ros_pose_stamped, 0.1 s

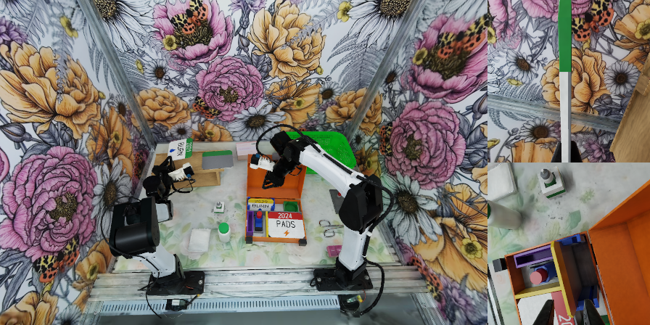R 314 -35 188, -5 49 -87, 92 -32 -23, 25. L 427 363 225, 100 -2 10, 9 -18 -98, 4. Camera -155 65 881, 65 -2 -76, -2 -100 0
right_pose: {position: {x: 0.3139, y: -0.0355, z: 0.1879}, orientation: {x: -0.804, y: -0.539, z: -0.118, w: 0.223}}
right_gripper: {position: 0.0254}
left_pose: {position: {x: 0.4269, y: 0.3631, z: 0.2246}, orientation: {x: -0.511, y: 0.437, z: -0.572, w: 0.469}}
left_gripper: {position: 0.0045}

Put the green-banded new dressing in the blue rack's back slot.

right_pose: {position: {x: 0.3228, y: -0.0207, z: 0.2129}, orientation: {x: -0.823, y: -0.474, z: -0.112, w: 0.295}}
right_gripper: {position: 0.0261}
left_pose: {position: {x: 0.4166, y: 0.3335, z: 0.2512}, orientation: {x: -0.520, y: 0.380, z: -0.594, w: 0.482}}
left_gripper: {position: 0.0000}
